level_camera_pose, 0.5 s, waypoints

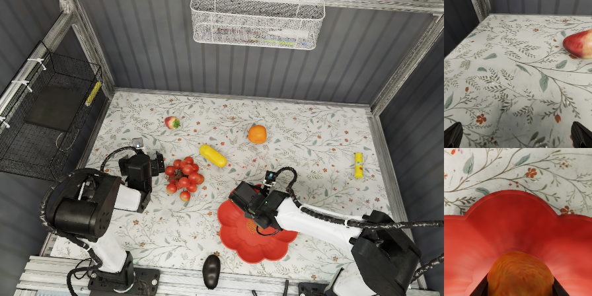R 138 840 310, 14 88 46, 96 -2 -26, 45. L -277 847 500, -24 42 87, 97 10 21, 96. Camera 905, 1 84 54, 100 -1 0
R535710327514588546596498474045 L431712375476542587597510521096

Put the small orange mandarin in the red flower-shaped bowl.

R533720329513588546597499474039
